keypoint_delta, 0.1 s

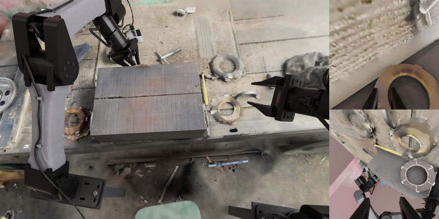R 212 445 241, -59 62 52, -18 53 -83, 46. L -130 552 416, 42 85 -34, 86 -49 -16, 19. Camera 597, -5 91 41, 100 5 0

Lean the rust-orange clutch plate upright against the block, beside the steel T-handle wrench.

R500500500499502497500497504 L500497499494502498505496496
